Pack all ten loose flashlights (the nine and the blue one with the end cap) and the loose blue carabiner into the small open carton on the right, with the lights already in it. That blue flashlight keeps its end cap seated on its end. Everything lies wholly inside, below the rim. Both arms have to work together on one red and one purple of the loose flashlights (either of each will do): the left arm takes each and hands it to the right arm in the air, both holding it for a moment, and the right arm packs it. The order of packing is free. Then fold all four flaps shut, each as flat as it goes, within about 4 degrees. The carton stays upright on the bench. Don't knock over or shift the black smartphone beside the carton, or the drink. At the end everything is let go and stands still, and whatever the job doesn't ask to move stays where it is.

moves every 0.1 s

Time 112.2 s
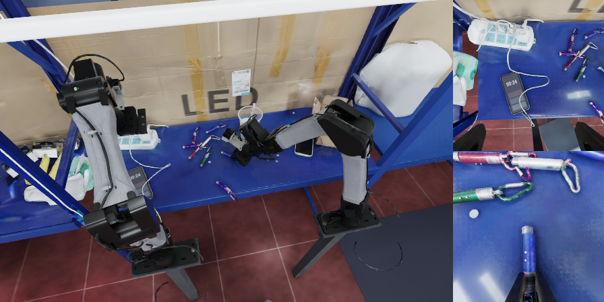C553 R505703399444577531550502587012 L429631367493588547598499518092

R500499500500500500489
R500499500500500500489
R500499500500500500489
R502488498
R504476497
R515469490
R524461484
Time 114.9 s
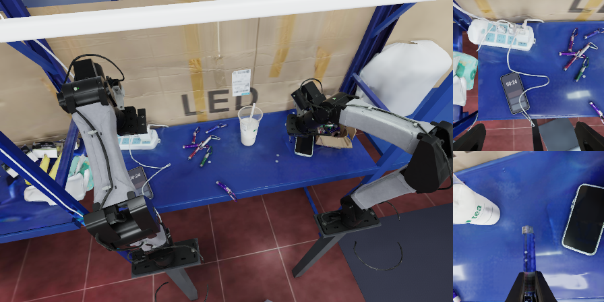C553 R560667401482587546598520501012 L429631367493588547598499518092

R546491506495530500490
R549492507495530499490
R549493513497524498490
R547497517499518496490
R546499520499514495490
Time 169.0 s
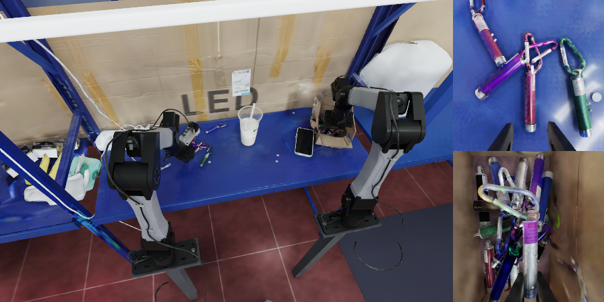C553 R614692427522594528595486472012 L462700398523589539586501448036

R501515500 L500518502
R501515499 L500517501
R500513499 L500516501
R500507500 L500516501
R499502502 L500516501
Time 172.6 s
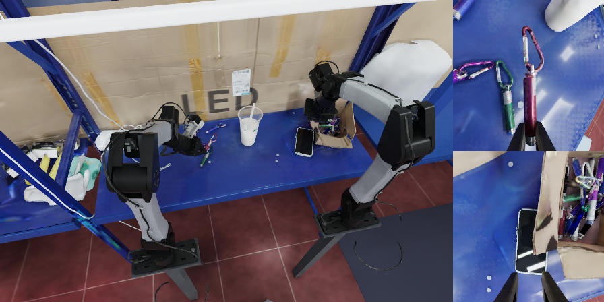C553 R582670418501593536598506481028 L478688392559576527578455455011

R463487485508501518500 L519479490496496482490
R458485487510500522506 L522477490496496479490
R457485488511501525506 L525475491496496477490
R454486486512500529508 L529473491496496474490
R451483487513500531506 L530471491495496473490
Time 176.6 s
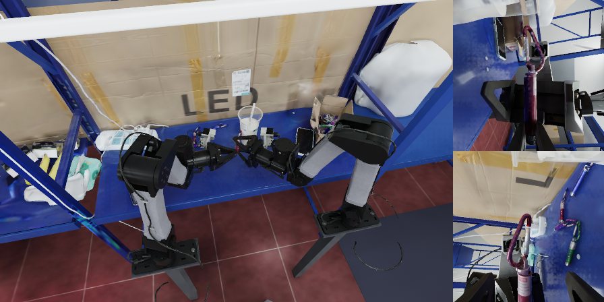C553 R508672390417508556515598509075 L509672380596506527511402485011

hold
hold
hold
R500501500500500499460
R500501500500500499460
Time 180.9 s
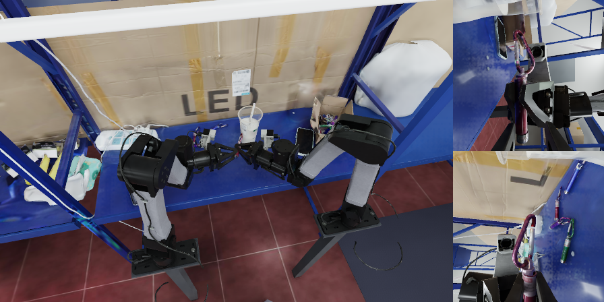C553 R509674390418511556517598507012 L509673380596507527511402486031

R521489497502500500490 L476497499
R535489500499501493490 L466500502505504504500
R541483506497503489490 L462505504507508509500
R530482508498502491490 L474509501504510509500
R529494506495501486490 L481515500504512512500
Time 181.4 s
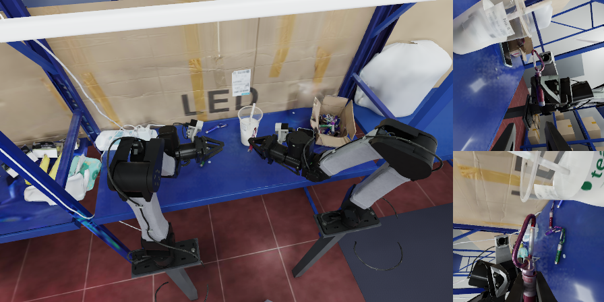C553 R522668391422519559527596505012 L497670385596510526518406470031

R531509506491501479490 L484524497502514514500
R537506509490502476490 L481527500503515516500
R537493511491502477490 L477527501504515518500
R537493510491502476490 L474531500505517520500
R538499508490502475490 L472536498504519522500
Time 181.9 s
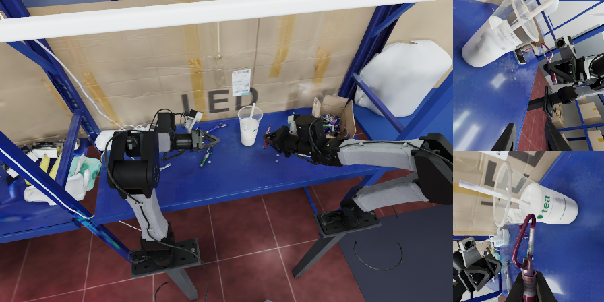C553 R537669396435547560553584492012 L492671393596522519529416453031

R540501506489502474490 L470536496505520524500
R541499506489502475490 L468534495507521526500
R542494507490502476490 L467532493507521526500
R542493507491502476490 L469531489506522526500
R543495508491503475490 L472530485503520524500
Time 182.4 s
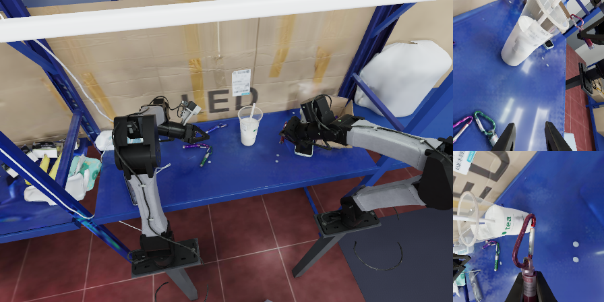C553 R552668400456572554576562479012 L481678403587547513541443429031

R544498509491503474490 L478529480499518521500
R547499511491504473490 L479527484498516519500
R548497512491505473490 L478526489499515518500
R549496515493505476490 L478525490498512516505
R550496517494504479490 L480525489496511515505
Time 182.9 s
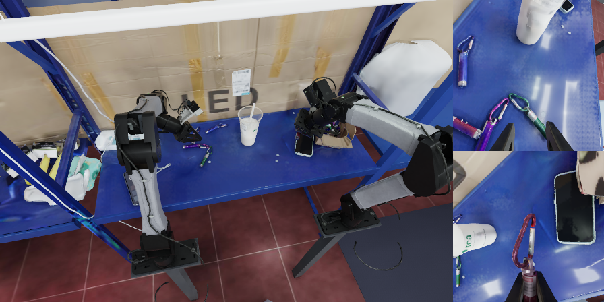C553 R568668404482587546589534470012 L473682406574567510540469414034

R547497517495504482490 L483524488494509512500
R543498522496503487490 L484523489494508511500
R540498526498502492490 L484523488494508510500
R541499530499501495490 L484522488494507511500
R527497524 L488520486492505508500
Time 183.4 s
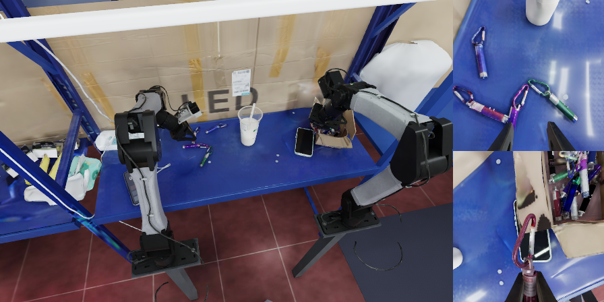C553 R586670412498592540591518463012 L467685410563577512534486407036

R522497526501498502490 L488521487492505508500
R521497529502498505490 L487521490493506508500
R528498536502499506490 L485522493495507509500
R520496532503499505490 L488521490493505507500
R514494532505498505490 L488522489493504507500
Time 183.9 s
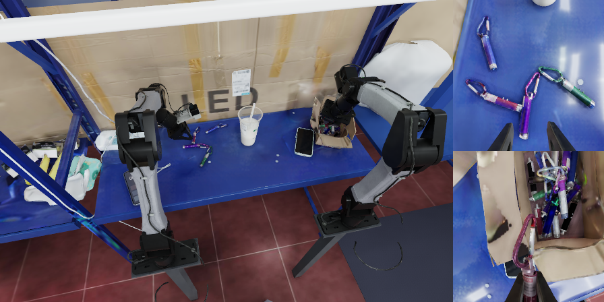C553 R597673418496594535590518461012 L463686413554583513528496404036

R512493531506498506490 L488521490493504506500
R515493533506499506490 L488521492494504506500
R515494532506500505490 L489520493494503505500
R511493530507499504490 L490520492493502504500
R507492526507499504490 L492519491493502503500
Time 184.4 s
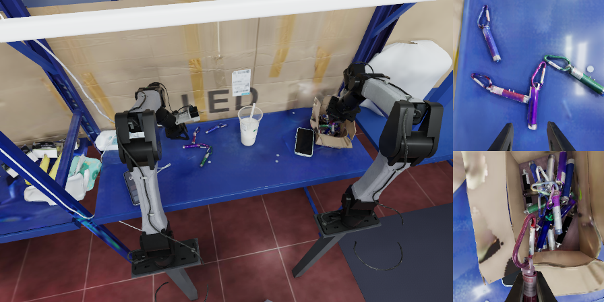C553 R603674423492594534590521461012 L460688414548586514524503403036

R506491525507499503490 L493519491492501502500
R506491525507500503490 L494518490492501502500
R507492525507500503490 L494518490492501502500
R508492524507501503490 L494518490492501501500
R508492524507501503490 L494518491492500501500
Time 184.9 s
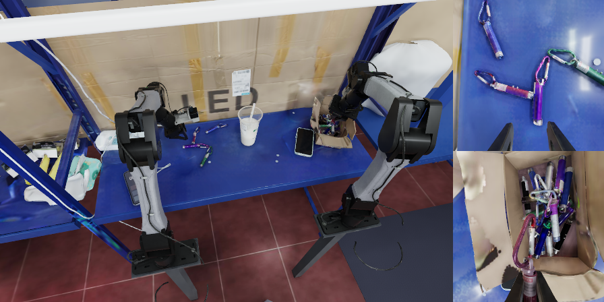C553 R606674426490594534590523462012 L458688415546588516521507402036

R506492523507501503490 L495518490491500501500
R504491522507501502490 L496518489491499500500
R502491520507501502490 L497518488490499500500
R501491519507501502490 L498518487490499499500
R501491519507501502490 L498518487490499499500
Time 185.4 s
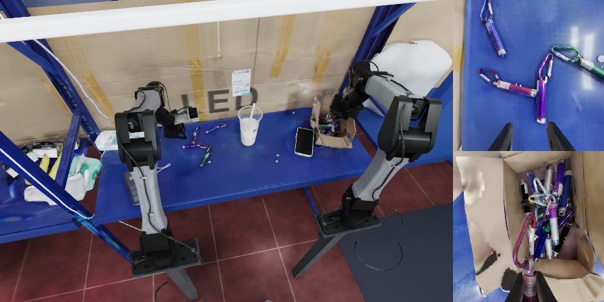C553 R606674427489593534589524462012 L457689416544588516520508402036

R502491519507501502490 L499518487490499499500
R502492516506501501490 L499515487490499499500
R502495511504501501490 L500510488492499499500
R500498505 L500503489494499499500
L501499492496499499500
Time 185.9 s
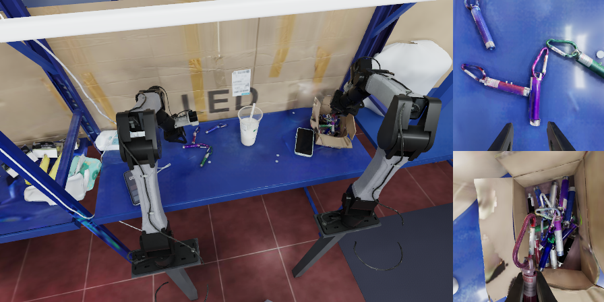C553 R607672432488591540589527464012 L457693414545589511521501402036

L501499494497500499500
L501499497
hold
hold
hold
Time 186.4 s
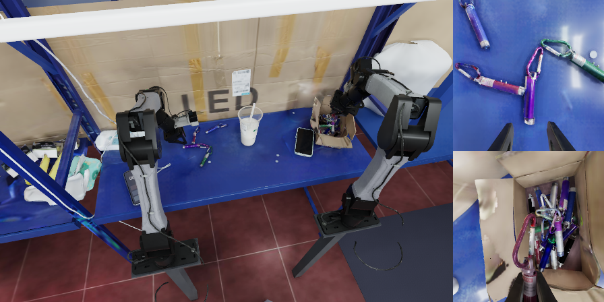C553 R607672432488591540589528464012 L457693412545589509521499402036

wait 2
R500510500 L499503500500502500500
R500519502 L498506499500504500500
R499534503 L498509499500504500500
R498546501 L499512499
R498545501 L500511499
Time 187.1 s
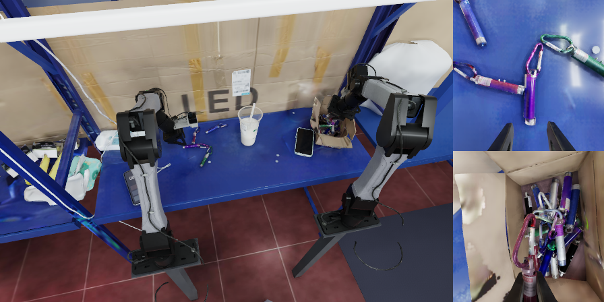C553 R607681432488591539589527463012 L456695412545589507519498402036

R496537501 L500513500
R495528502 L500515500
R495525500 L500517500
R495523499 L500517500
R495521497 L500517501
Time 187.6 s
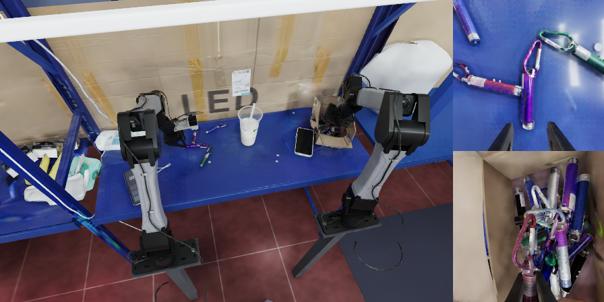C553 R607690433488591540588528462012 L456698412545589506518497402036

R495518496 L500516502
R494517496 L500516502
R494516495 L500516502
R494514494 L500516501
R494511493 L500516501
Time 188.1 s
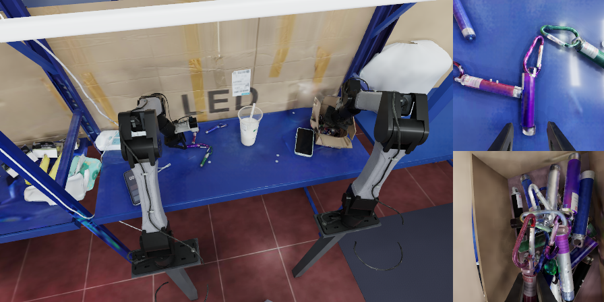C553 R607693434488590541588529462012 L456701412545589506518497402036

R493509493 L500515501
R493509493 L500513502
R493509492497499499490 L500511501
R493510492497499499490 L500510501
R495508493 L501509500
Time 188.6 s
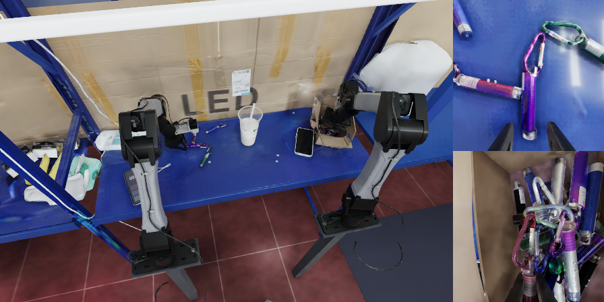C553 R605695433488591540588529463012 L456702412545589506518498402036

R499505496 L500508501
R502502499 L501508500
R502501499 L501506501
R502501499 L500504501
L500501502
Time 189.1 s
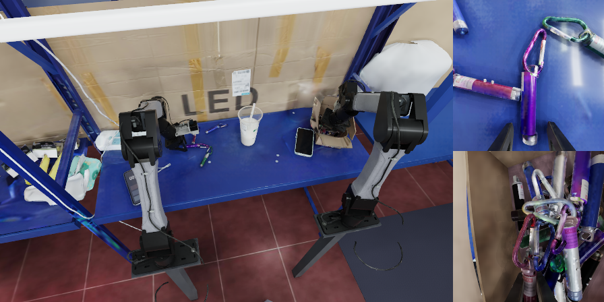C553 R605695432488591539588528463012 L456704412545589507518499402036

hold
hold
hold
hold
hold
hold
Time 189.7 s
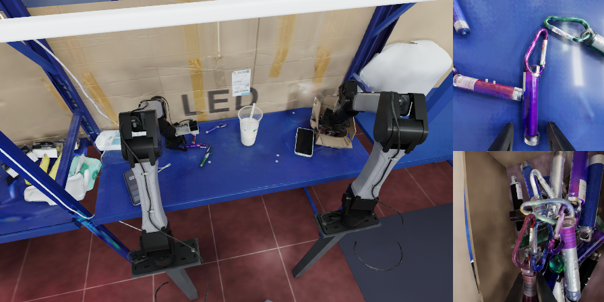C553 R605696432489591539588527462012 L456704412545589508517500402036

R500500500500500500514 L501500499500500500464
R499500500500499500512 L501500499500500500464
R499500500500499500510 L501500499500500500484
L500500499500500500487
L500500499500500500487
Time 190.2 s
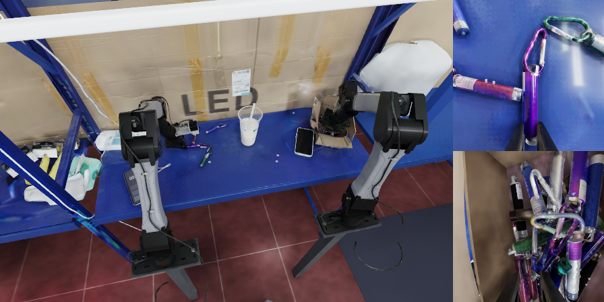C553 R605696432489591539588527462023 L456704412545589508517499402014

L500500499500500500487
R501488499 L500487499
R503476499 L500474499
R505454498 L506456496497497497490
R507431499 L512438492494495494490
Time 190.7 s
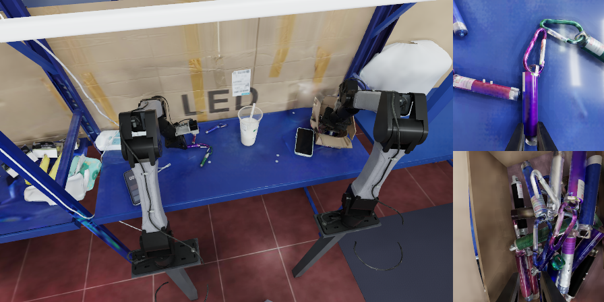C553 R605692433488592538588527462023 L456702412546589505518497402014

R496427494502497498500 L518439491493492490490
R485434484501495495500 L523448486491489487490
R478451475499494493500 L525459482489489486490
R470466472497493491500 L526465483489489486490
R468472472498494489500 L527468483489489486490
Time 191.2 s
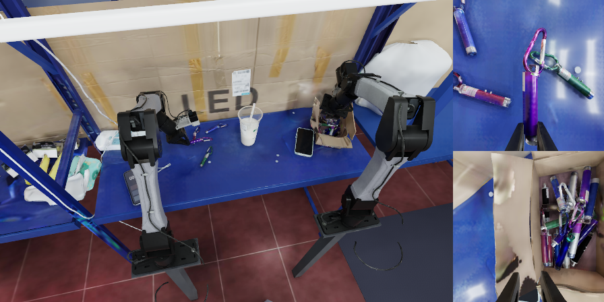C553 R597675430491592538593521470023 L462694409556583501527484405014

R468473474500495488500 L528468482489489485490
R480474481502498491500 L522468486492491488490
R482475481503499494500 L521467488492491488490
R481476480504500496500 L522468488492490488490
R474476477504499497500 L525468485490489487490
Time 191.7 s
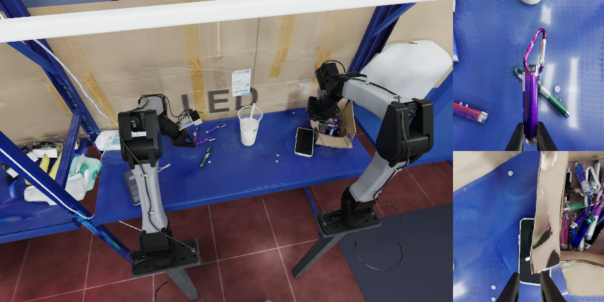C553 R583672423496592538597513479023 L468692404565576498533469411014

R478479480503499498500 L521469488492492489490
R480485478503501505508 L523468491493491487490
R480488476504502511508 L524467490491489485490
R480488477505502512505 L523469489491489486490
R470484481508500519506 L526467491491488485490
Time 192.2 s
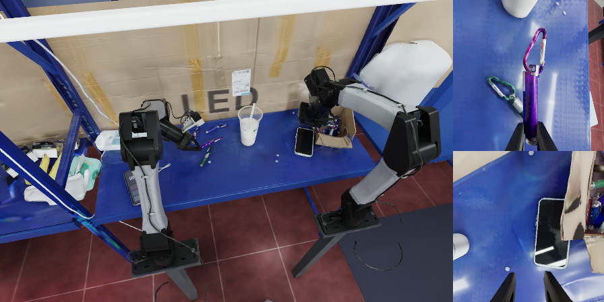C553 R573671415490592539597518482032 L474690398575566495537451421014

R465483485510500524506 L529466492491486483490
R461485484510500528508 L532465491490485481490
R457483485511500531506 L533464492490484480490
R455480487512500532508 L532464495490484479490
R455478488512499533506 L532463496490483479490
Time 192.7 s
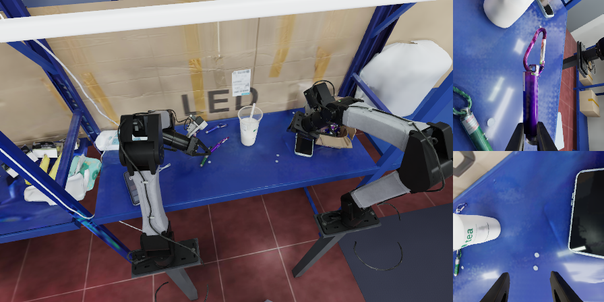C553 R561673405467583544589544484045 L485687390587550498539430440014

R454476489513499534508 L532463498490483478490
R454474490513499534506 L532463499491484478490
R454472490513499535508 L531462501492484477490
R454469491513499535506 L531461503492484477490
R454467491514499536508 L531459504493484477490
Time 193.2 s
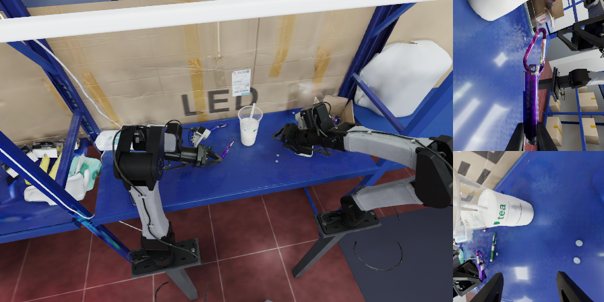C553 R547676397443566549571570489057 L496686381594532508533411468014

R454465491514499536506 L532455507494485477490
R454463491515500537508 L533452505495485476490
R455459491515500538506 L535450500495484476490
R456459492515501538509 L531449500497486478490
R458460494514502537506 L527450502499486480490
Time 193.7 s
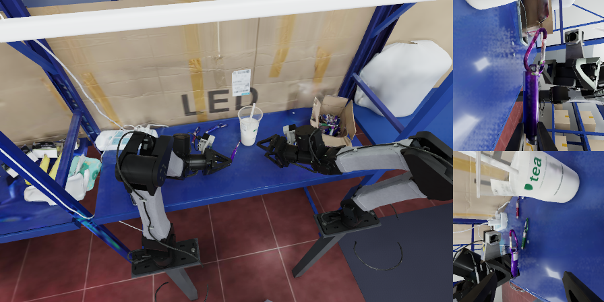C553 R531677388424541550546589497071 L505684378597519517521403487014

R457461498514503534506 L518453507503488483490
R459459503513504532500 L510458512507491488490
R467457507512505528500 L503466517509493492490
R474457512511505523500 L501474514509494495490
R477458514510505519500 L500479512508495496490
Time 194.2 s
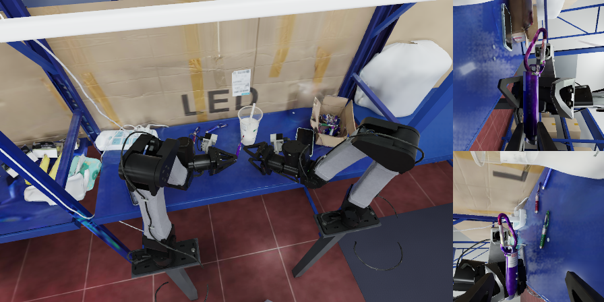C553 R518678386418523552528596502075 L509677377597510523512401491014

R477462515508504516500 L500481511508496497490
R479467512507503513500 L500484508507497498490
R485471510506502511500 L500487506506498498490
R487474509505502510500 L500490505505499499490
R487476509505502509500 L500492503504500499490
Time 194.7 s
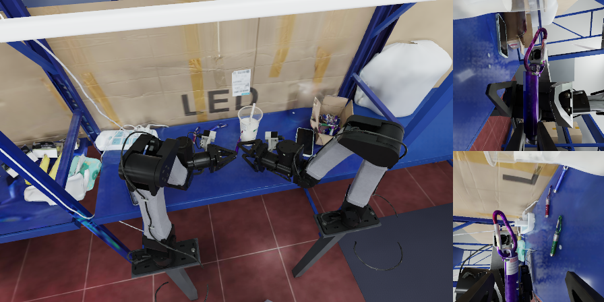C553 R513676388418517555523597505075 L509674379596507526511401487014

R486477508504501508500 L501494502503500500490
R486477508504501508500 L501495502
R486477508504501508500 L501496502
R488479507504501508500 L500496501
R491479505504501507500 L500498500
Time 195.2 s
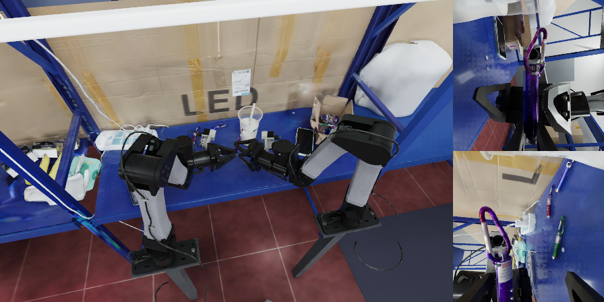C553 R510677389418516555522597505075 L509673380596506527510402485014

R493477505504501508500
R494476505504501508500
R494476505504501508500
R494476506504501508500
R495479505504501507500
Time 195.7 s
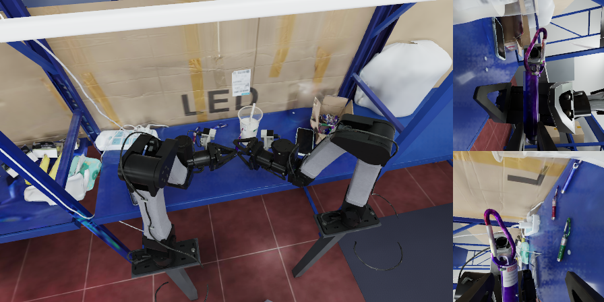C553 R509674390418512555519598507075 L509672380596506527510402484014

R497485503503500505500
R499493501
R500498500
hold
hold
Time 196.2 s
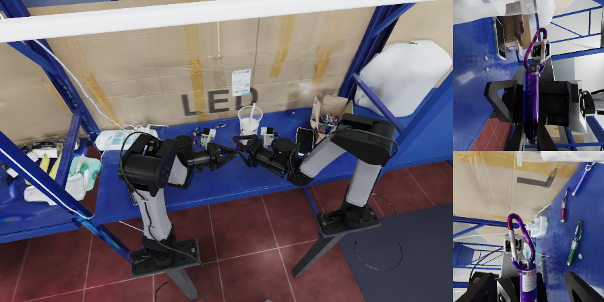C553 R508671390417508556515598509075 L509673380596506527511402484014

hold
hold
hold
R500501500500500499460
R500502500500500499460
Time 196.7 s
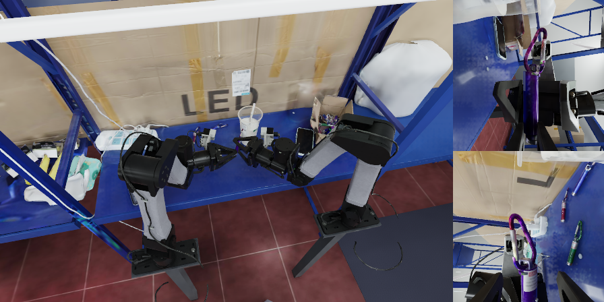C553 R508671390417508556515598509046 L509673380596506526511402485014

R500501500500500499460
R500501500500500499464
R500501500500500499473
R500502500500500499486
R500501500500500499486
R500501500500500499486
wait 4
L500500500500500500519
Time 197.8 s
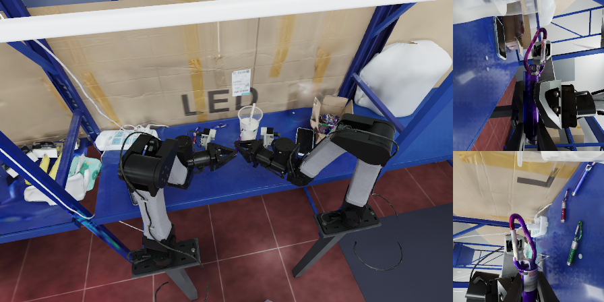C553 R508671390417508556515598509015 L509673380596506526511402485015

L500499500500500500519
L500500500500500500516
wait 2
R500498500
R512496498500500500490 L487500499
R523495496500500499490 L474499498500501501500
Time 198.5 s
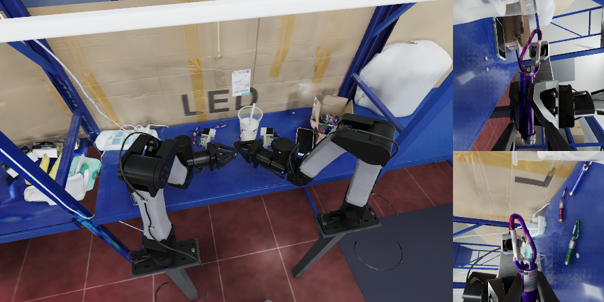C553 R509671390417509556516598508015 L508672380596506527511402484031

R537495499497501492490 L468503507504503507500
R546499504495502485490 L468508513507507513500
R536505504494501485490 L482510510506509512500
R534518503491500479490 L488517510505510514500
R535533502487500473490 L491526509504511517500
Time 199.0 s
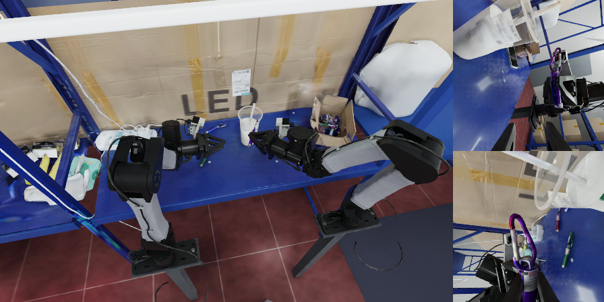C553 R523664393422518560526596506015 L498671390595516527524408470031

R541529506486501470490 L489527516506511520500
R542516507488501471490 L487531519507511522500
R541515506487500471490 L486541515504510523500
R543521503486500469490 L486546512502510524500
R544524501484500469490 L485542512503509524500
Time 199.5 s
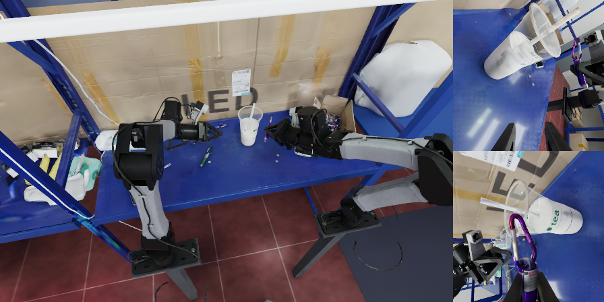C553 R538664400436546561555583494015 L494674403590537522543425449031

R545522500484501469490 L484538514504509524500
R546517500485501471490 L484536516505509524500
R547515501486501471490 L483536518505509524500
R548517502486502470490 L483536518505509524500
R549520502485503469490 L484536518505509524500
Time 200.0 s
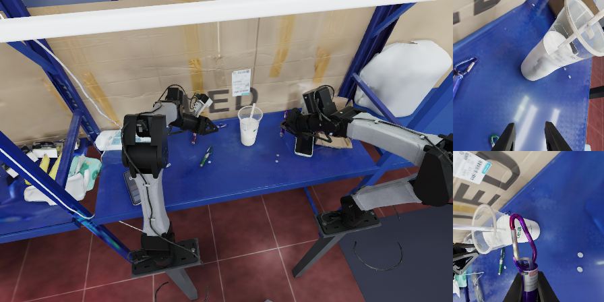C553 R552663405456570556577562483015 L488679415577559524557452434031

R551520503485503469490 L484536519505509523505
R553517503485504469490 L485536520505509523505
R555515505486504469490 L484537521505508524500
R556514505486504469490 L485537522506509524500
R558515506486503471490 L488535519505508522500
